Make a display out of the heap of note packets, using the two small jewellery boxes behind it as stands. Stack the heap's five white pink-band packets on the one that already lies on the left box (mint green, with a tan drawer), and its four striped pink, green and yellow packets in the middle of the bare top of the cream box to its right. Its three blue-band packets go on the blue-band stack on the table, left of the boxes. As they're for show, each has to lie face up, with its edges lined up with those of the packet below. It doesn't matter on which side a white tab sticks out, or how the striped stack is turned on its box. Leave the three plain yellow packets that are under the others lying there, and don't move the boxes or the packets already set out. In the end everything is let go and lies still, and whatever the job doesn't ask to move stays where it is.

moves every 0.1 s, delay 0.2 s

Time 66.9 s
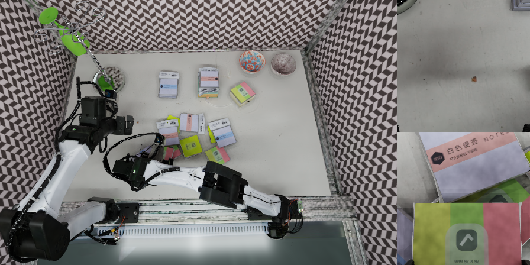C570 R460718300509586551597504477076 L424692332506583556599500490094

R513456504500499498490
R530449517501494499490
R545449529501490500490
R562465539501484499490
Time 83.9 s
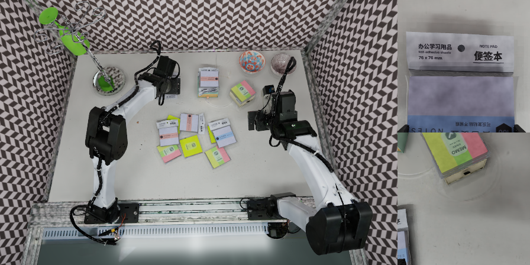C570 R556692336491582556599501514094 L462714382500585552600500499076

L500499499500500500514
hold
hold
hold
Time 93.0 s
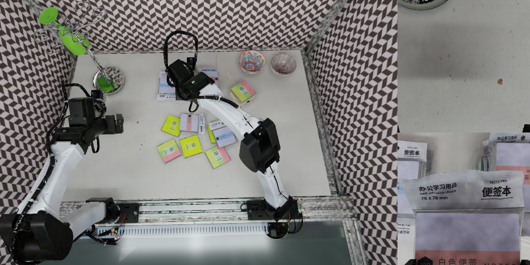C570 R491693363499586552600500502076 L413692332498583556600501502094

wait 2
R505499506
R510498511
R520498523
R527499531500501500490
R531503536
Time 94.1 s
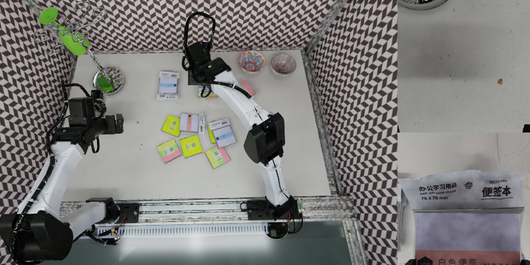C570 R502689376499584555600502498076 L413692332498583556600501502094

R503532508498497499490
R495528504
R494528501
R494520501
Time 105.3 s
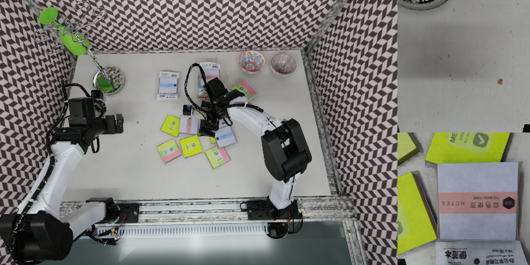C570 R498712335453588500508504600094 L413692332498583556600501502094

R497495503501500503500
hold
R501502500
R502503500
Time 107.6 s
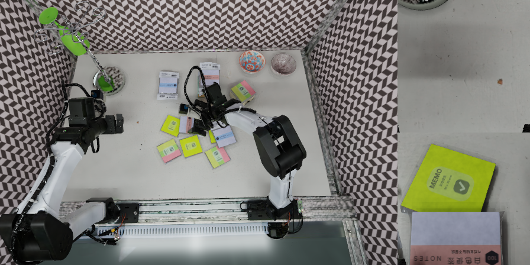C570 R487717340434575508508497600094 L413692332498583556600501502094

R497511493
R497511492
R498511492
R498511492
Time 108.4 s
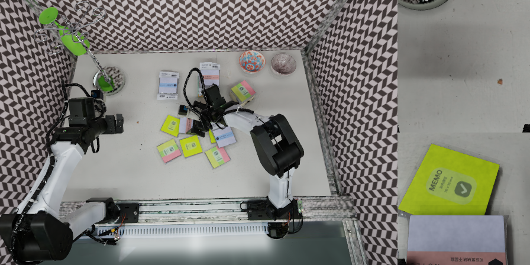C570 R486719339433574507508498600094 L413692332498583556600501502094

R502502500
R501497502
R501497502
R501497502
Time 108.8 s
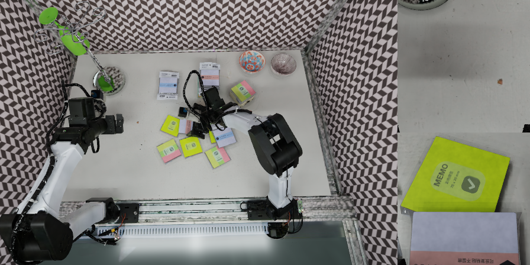C570 R486722338434575505508500600094 L413692332498583556600501502094

R501497502
R501497502
R501497502
R500497502
R500497502
R500497502
R500496502502500500474
R500495502502500500474
R499495502501500500485
R500495501501500500491
R500489502501500501491
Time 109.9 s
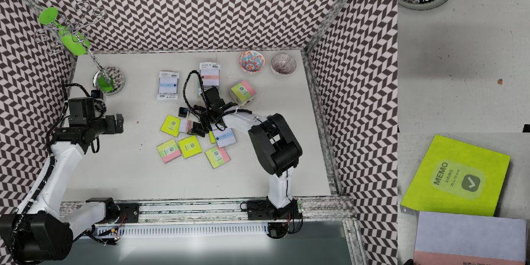C570 R486722338434575505508500600077 L413692332498583556600501502094

R500484502501500501491
R500468503501503500490
R499452506502506500490
R502442516503520500490
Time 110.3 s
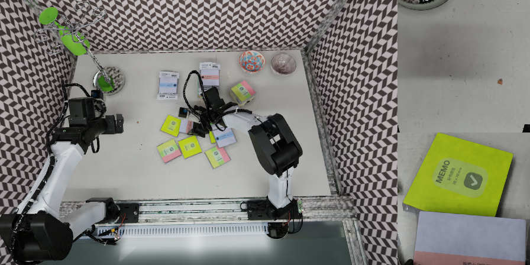C570 R487722337435576504508502600077 L413692332498583556600501502094

R506443522503532499490
R511455527500542498490
R514465531497548497490
R518473537496552497490
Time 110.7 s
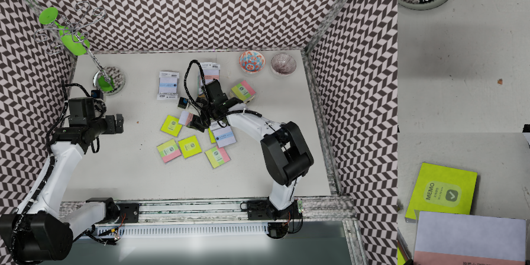C570 R488707341438577518526499596077 L413692332498583556600501502094

R521473542496554497490
R522473544497555498490
R524477544496556498490
R525489539495553498490
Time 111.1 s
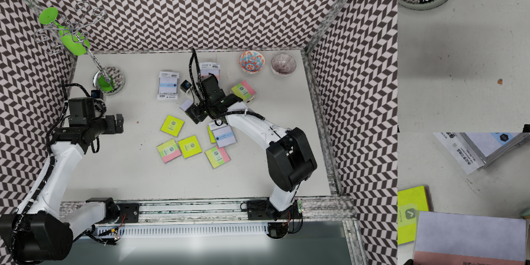C570 R492698351456580540567500574077 L413692332498583556600501502094

R527498533493551497490
R525502525493544497490
R522500521494538497490
R518500514496529498490
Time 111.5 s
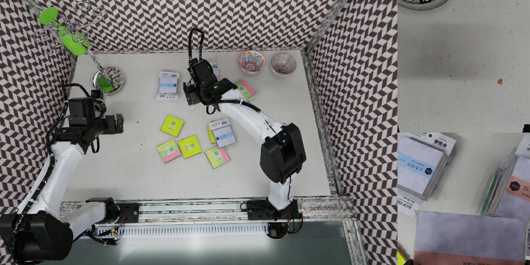C570 R496691363479582553594502534077 L413692332498583556600501502094

R516502509497522498490
R513505504498514497490
R509506504499509497490
R505505504500505497490
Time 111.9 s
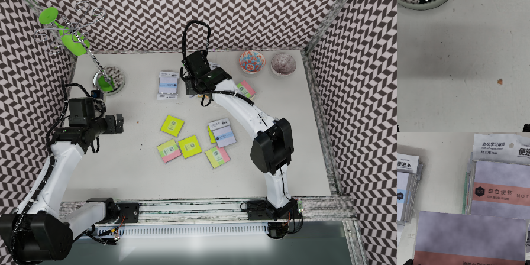C570 R500690367494585553600503508077 L413692332498583556600501502094

R503504505501504498490
R502503506502503498490
R502503507502503498490
R502502506
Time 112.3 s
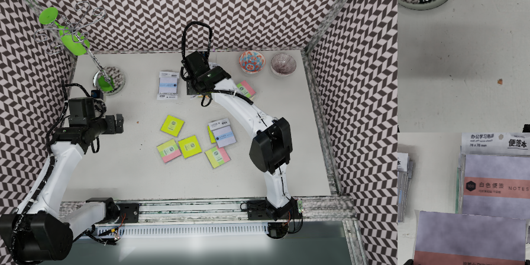C570 R501690367497586551600502503077 L413692332498583556600501502094

R501501505
R500499503
R499498502
hold
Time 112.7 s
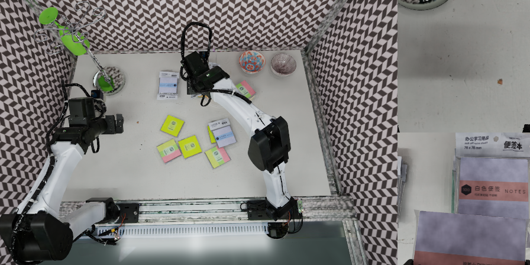C570 R502691368500585552600500501077 L413692332498583556600501502094

hold
hold
R503500507
R506500514500498501490
R510501525500496500490
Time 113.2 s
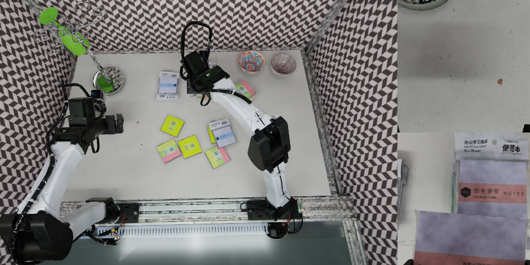C570 R502691368500585553600500501077 L413692332498583556600501502094

R517503534499495500490
R519511536498494500490
R517519531497493499490
R508525515496492499490
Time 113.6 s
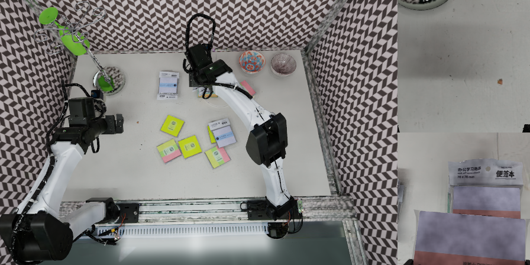C570 R505690378499584555600501501077 L413692332498583556600501502094

R499526505497492500490
R494520499498494501490
R495517498499495501490
R495510499499496501490
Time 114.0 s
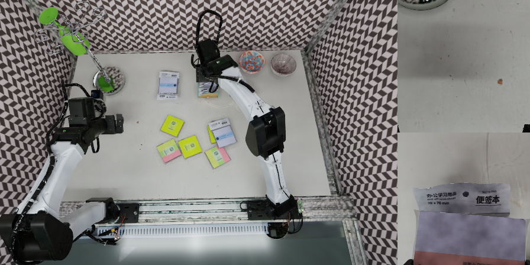C570 R510697384499585553600499503077 L413692332498583556600501502094

R495506499499496501490
R495503498499496501490
R495504498499496501490
R496504498499496501490
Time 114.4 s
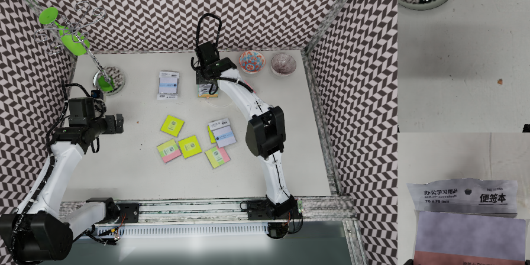C570 R510700384499585553600499503077 L413692332498583556600501502094

R496504497499496501490
R497504497499497501490
R498503497
R500501497
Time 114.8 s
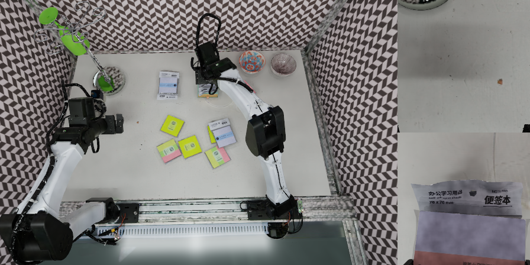C570 R509700385497585553600500505077 L413692332498583556600501502094

R501500496
R502500496
R501500495
R502500496
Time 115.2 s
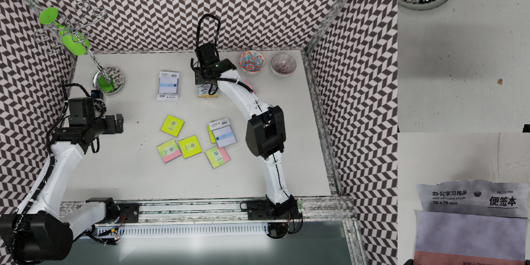C570 R508701385496584553600501507077 L413692332498583556600501502094

R502500496
R502500496
R501500496
R501500497
R502500498
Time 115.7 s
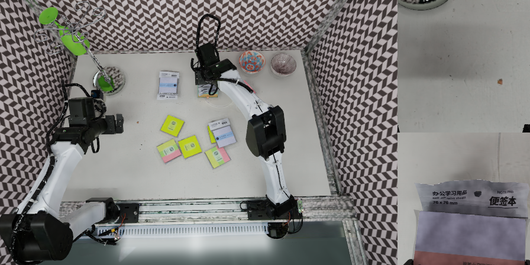C570 R508701385496584553600501507077 L413692332498583556600501502094

R502500498
R501500498
hold
hold
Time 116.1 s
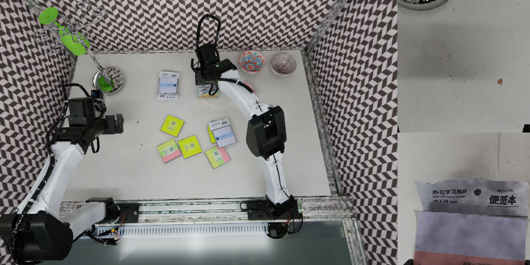C570 R508701384496585553600501507077 L413692332498583556600501502094

hold
hold
R501500500500500500518
R501500501500500500518
R500500501500500500513
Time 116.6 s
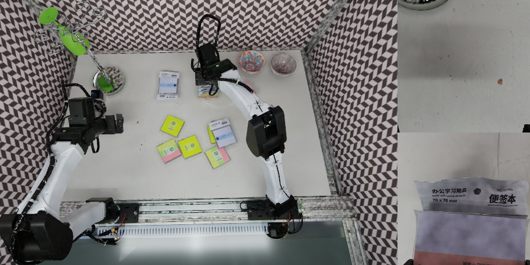C570 R508701384496585552600501507079 L413692332498583556600501502094

R497497505
R496495507504500501500
R496495508504500502500
R497487506504500502500
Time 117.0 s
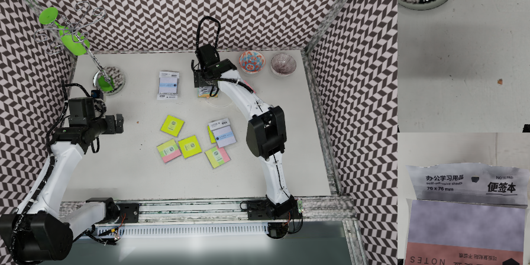C570 R509702382497587549600499507094 L413692332498583556600501502094

R497480504503500501500
R498460499
R498441495
R491443475
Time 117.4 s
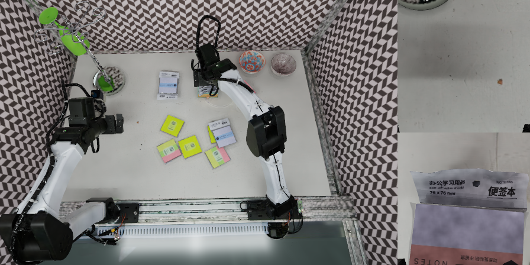C570 R509700383497586551600500507094 L413692332498583556600501502094

R485455453
R477490432495500497500
R472510426497501498500
R473521435499490499500
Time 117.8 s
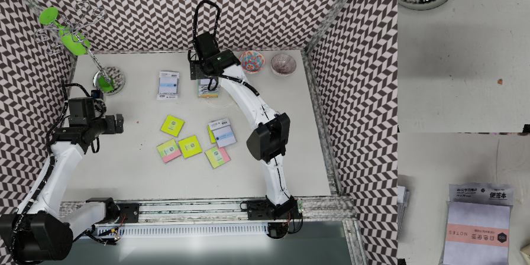C570 R504683377494584553600501509094 L413692332498583556600501502094

R474520451503478501500
R474512468506466504500
R475505476507457505500
R470501478507451506500
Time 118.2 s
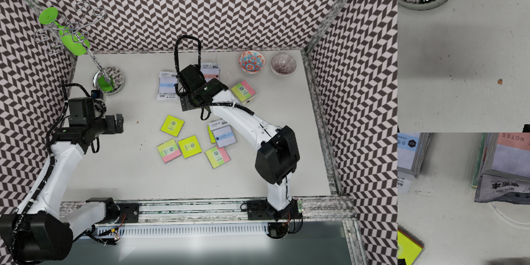C570 R497693351491589545597497525094 L413692332498583556600501502094

R468502476506448506500
R468505472505446505500
R470507469504445504500
R472508467504444504500
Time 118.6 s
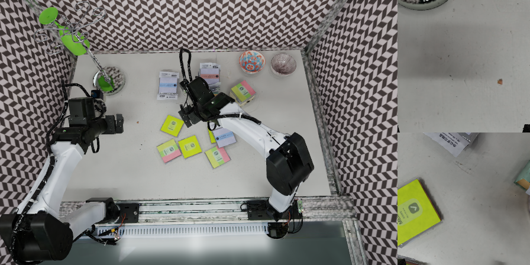C570 R492697342470588537577500564094 L413692332498583556600501502094

R473508465503443504500
R475512462502442504500
R477518459501442502500
R478523458499445501500
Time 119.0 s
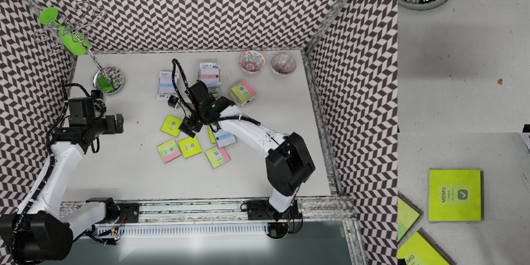C570 R484699333452586519535499594094 L413692332498583556600501502094

R479521459498448501500
R482516462498454501500
R485513464497459501500
R491511470496469501500
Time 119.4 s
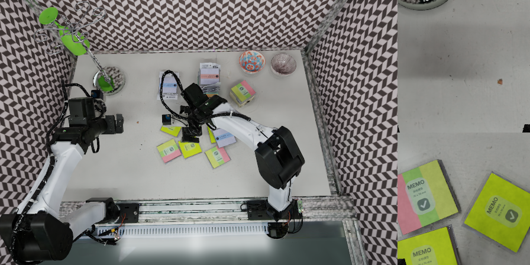C570 R480705325449586498491498600094 L413692332498583556600501502094

R495510475496476500500
R498508481495484500500
R499506486495490500500
R499505489495494500500
